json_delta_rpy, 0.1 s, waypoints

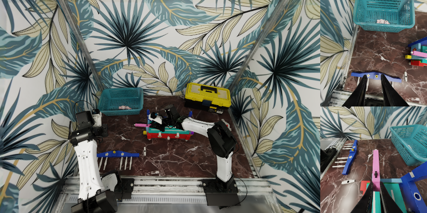R 333 114 136, 4 87 -49, 100 -5 0, 16. L 240 383 237, 56 10 -82, 17 -99 0, 32. Camera -114 68 893, 63 -1 -78, 0 -100 2

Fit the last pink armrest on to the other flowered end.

{"right": {"position": {"x": -6.2, "y": -0.4, "z": 0.1}, "rotation": {"roll": 0.3, "pitch": -0.1, "yaw": -10.0}, "grip": 0.00}, "left": {"position": {"x": 0.0, "y": 0.0, "z": 0.1}, "rotation": {"roll": 0.0, "pitch": -0.2, "yaw": 0.1}}}
